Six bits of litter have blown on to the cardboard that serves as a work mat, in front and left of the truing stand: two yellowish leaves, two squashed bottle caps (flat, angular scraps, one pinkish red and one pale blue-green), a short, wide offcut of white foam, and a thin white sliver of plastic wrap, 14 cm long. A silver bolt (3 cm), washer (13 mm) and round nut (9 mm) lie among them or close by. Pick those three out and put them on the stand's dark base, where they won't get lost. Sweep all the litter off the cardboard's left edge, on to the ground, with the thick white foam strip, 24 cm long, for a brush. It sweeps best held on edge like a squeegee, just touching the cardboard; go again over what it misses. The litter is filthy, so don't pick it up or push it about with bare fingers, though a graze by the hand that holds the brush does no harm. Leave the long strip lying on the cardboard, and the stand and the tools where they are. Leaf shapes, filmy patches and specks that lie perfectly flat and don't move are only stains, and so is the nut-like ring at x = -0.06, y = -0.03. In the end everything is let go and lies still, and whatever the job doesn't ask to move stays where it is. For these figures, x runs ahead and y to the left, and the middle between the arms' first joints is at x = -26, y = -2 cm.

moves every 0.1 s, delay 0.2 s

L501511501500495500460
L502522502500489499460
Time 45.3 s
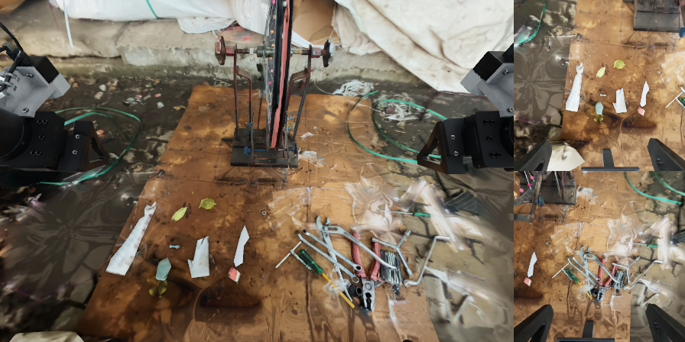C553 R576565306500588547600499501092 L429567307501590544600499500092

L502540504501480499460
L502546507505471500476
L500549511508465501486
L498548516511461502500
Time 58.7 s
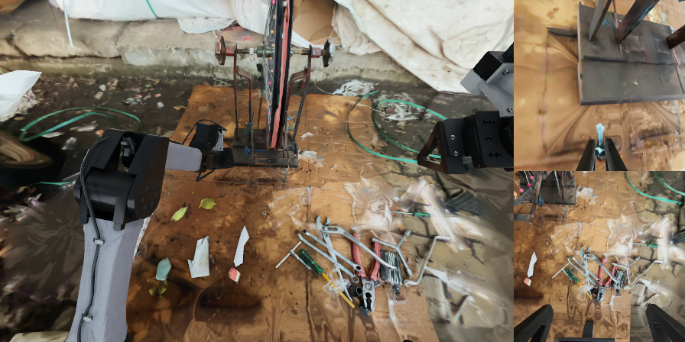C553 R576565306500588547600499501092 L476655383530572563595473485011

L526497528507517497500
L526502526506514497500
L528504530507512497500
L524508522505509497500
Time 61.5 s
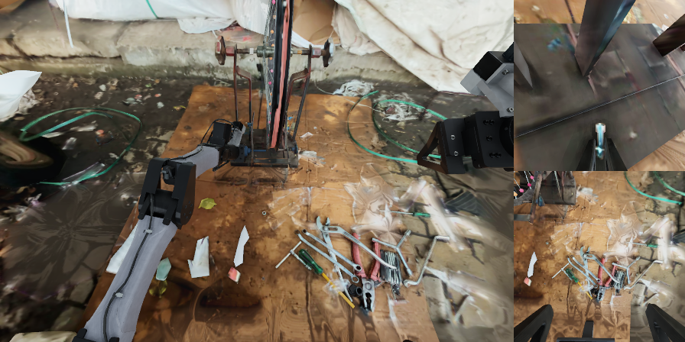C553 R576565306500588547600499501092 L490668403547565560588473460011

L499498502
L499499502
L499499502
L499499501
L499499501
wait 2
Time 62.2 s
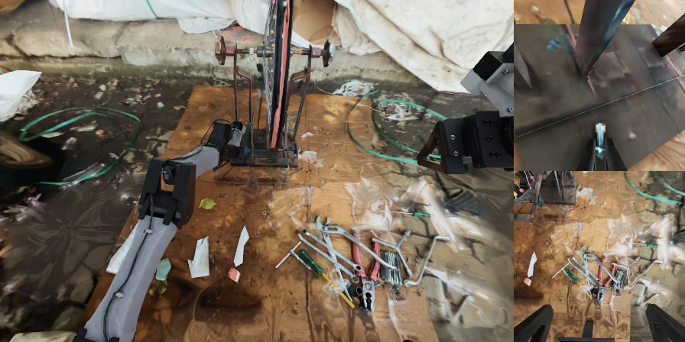C553 R576565306500588547600499501092 L491668403548565560587473460011

L499499501500500500518
L499500500500500500518
L499500500500500500511
L497501500
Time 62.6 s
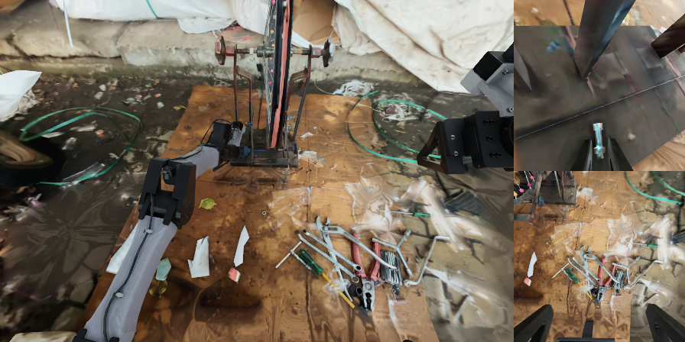C553 R576565306500588547600499501092 L491668404548564560587473459022

L497502500
L497501500
L491492491496497503500
L485482483493495504500
L466470469487490508500
L450457462482486511500
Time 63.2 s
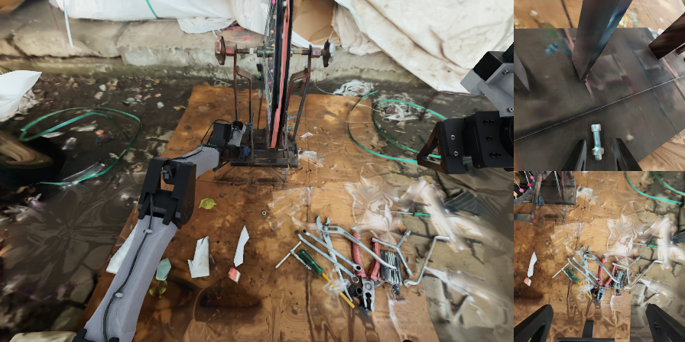C553 R576565306500588547600499501092 L491668402548564560587473459028

L431455466482483512500
L416455476484481512500
L407465480485481513500
L405478475482482513500
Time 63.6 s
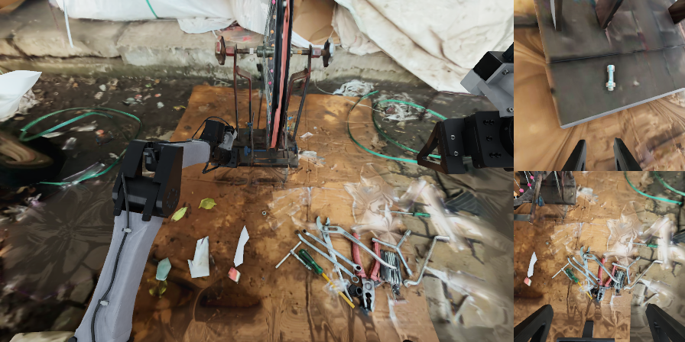C553 R576565306500588547600499501092 L479664389537579550593474473028

L409486469480484514500
L413487466479485514500
L415482468481487514500
L415478472482487514500
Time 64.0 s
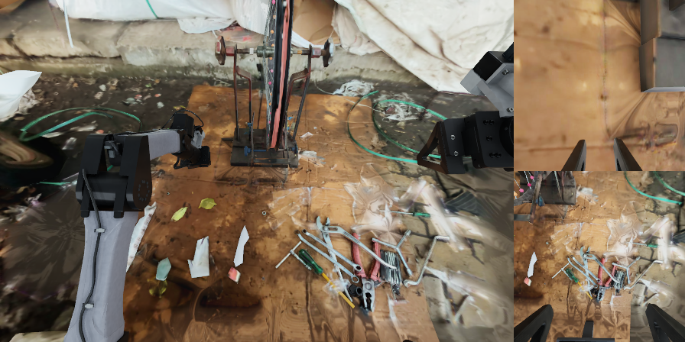C553 R576565306500588547600499501092 L450664382519590539598481497028

L427490470484489513500
L440506464484491512500
L463525459485496509500
L479534458488499506500
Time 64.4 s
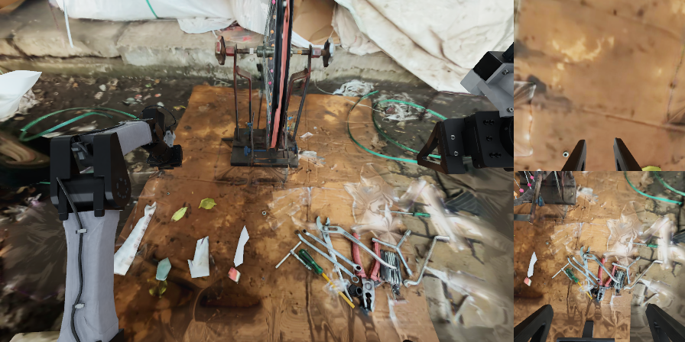C553 R576565306500588547600499501092 L425660377504596529599491515028

L491534464491501504500
L494524478497502504500
L494510494502502504500
L494505498503502504500
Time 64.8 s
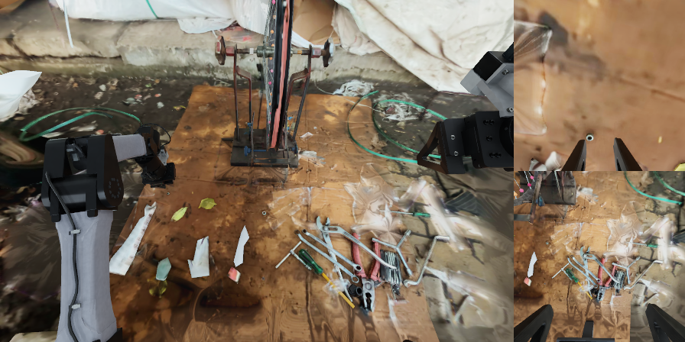C553 R576565306500588547600499501092 L420672363501599515598496519028

L493500500502501504500
L494499499502501504500
L494496500501501504500
L494496498500501503500
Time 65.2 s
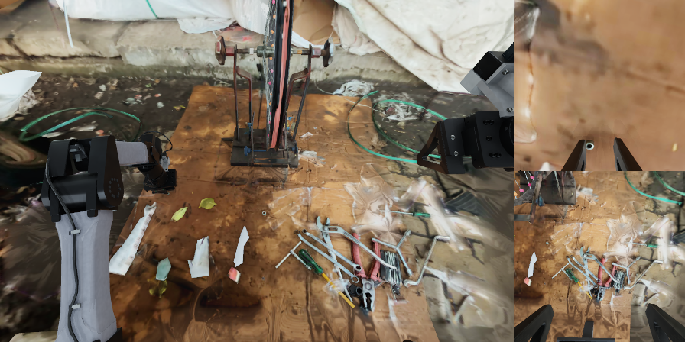C553 R576565306500588547600499501092 L420677362501599517598496518028

L494493498499501503500
L494493498499501503500
L494493498499501503500
L494493498499501503500
L495493498499501503500
L496494498
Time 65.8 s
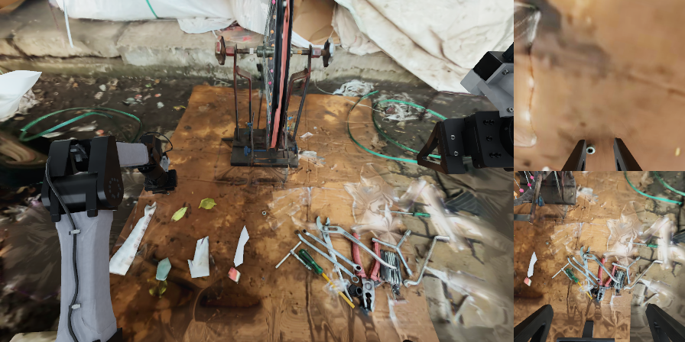C553 R576565306500588547600499501092 L419677362500598518598497518028

L497494498
L498494499
L499494499
L499494499
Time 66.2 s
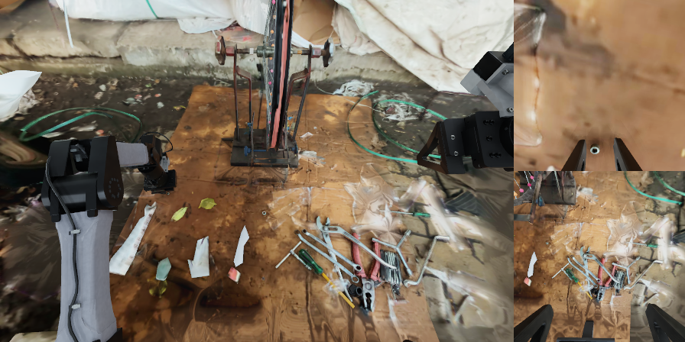C553 R576565306500588547600499501092 L418677362498598517599499517028

L500494500
L500493501
L500493502
L500495502
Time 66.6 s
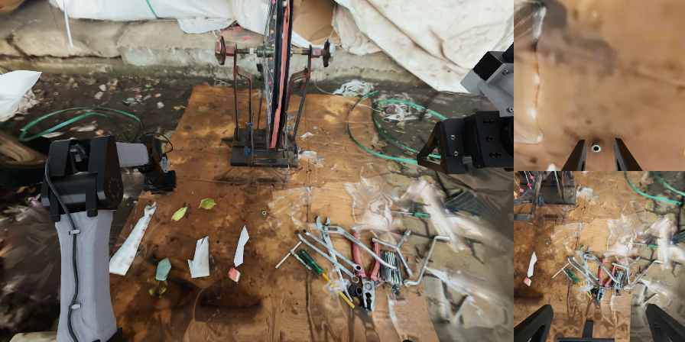C553 R576565306500588547600499501092 L418677361498599516599499517028

L500498501
hold
L500502499
L500502499
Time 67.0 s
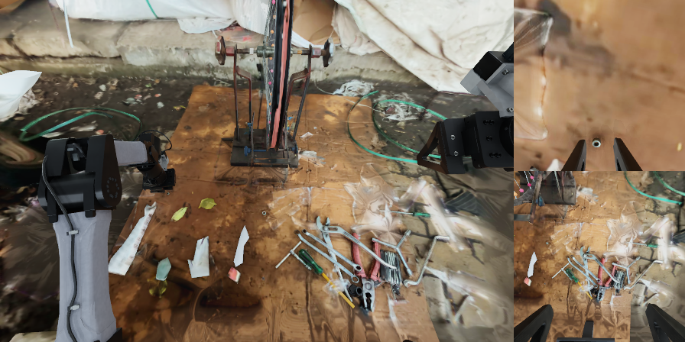C553 R576565306500588547600499501092 L418675362498598518599499517028

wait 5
L500505497
L498509494498500499500
L498509495
L499508499
L501508500
L502508501
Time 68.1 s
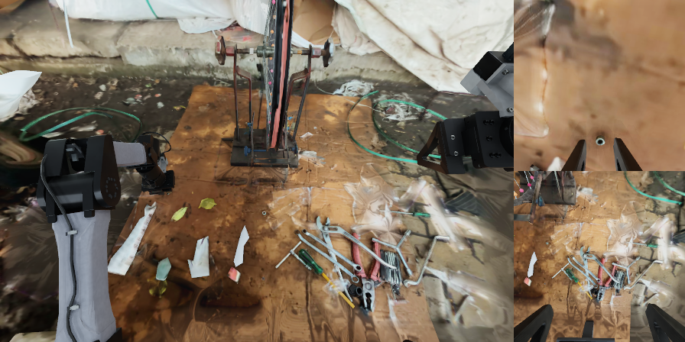C553 R576565306500588547600499501092 L417676360498599516598500518028

L503508500
L502508501
L502508501
L502508501
L502507501
L502507500
L502507500
L502507500
L501506500
L501502500
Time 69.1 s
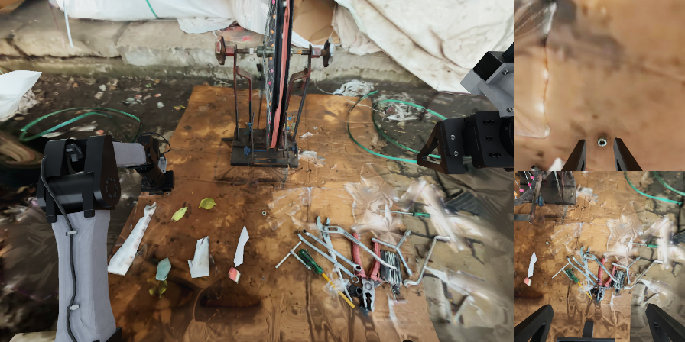C553 R576565306500588547600499501092 L417677360498599516598500517028

hold
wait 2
L500500501500500500495
L501500501500500500495
L500500501500500500494
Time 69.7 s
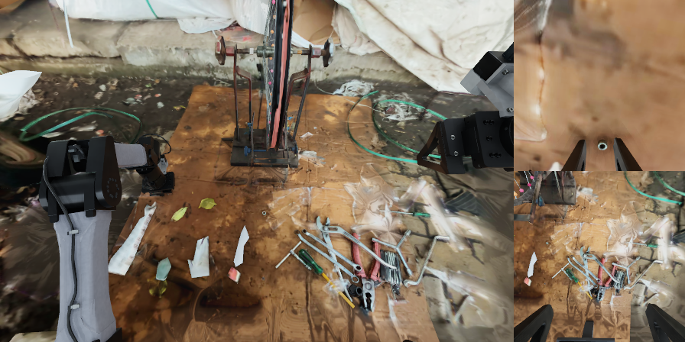C553 R576565306500588547600499501092 L417678360498599515599500517027

L500500500500500500494
L500500500500500500494
L500500500500500500494
L500500500500500500494
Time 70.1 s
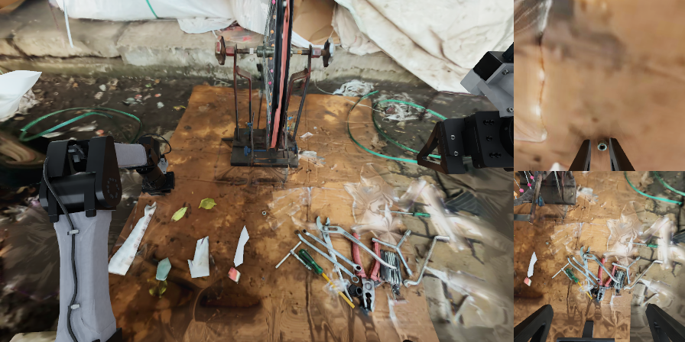C553 R576565306500588547600499501092 L417678360498599515599500517018

L500500500500500500495
L500500500500500500495
L500500500500500500495
L500500500500500500495
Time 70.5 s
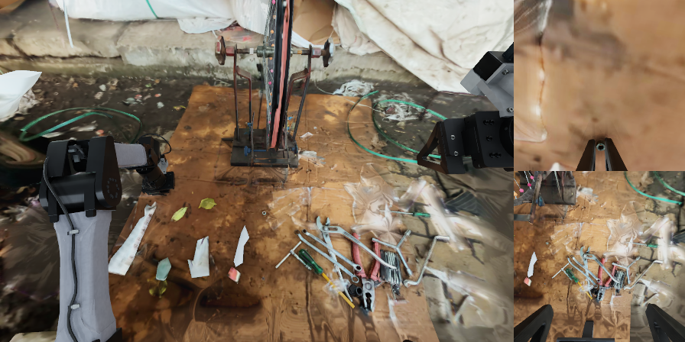C553 R576565306500588547600499501092 L417678360498599515599500517009

L500500500500500500495
L500500500500500500495
L500500500500500500507
hold
hold
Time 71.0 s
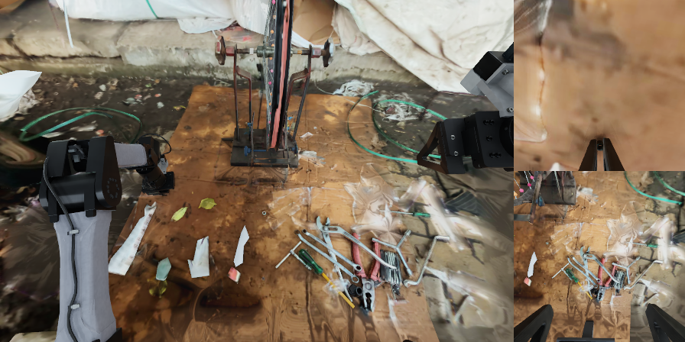C553 R576565306500588547600499501092 L417678360498599515599500517008

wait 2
L501477503505504498500
L502454506510508496500
L513436514515512494500
L520420527521514493500
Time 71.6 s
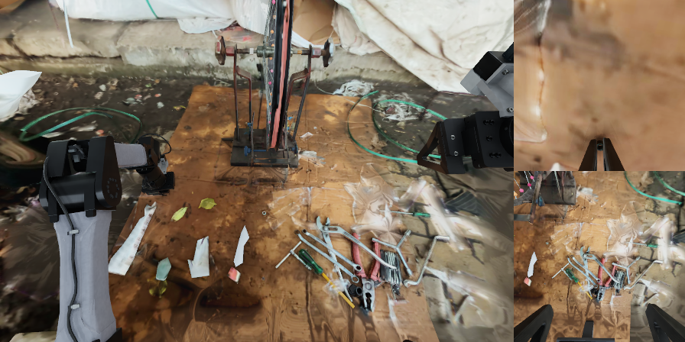C553 R576565306500588547600499501092 L417678359498599515599499515008

L517431531520511495500
L524449530519510495500
L533468525515510495500
L544475525514511494500
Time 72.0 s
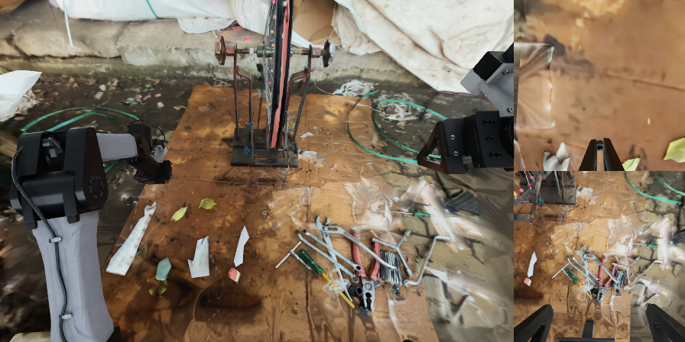C553 R576565306500588547600499501092 L420662365505596528600493505008

L536475522513509495500
L535475525514509495500
L535476527515508495500
L540476530516509494500
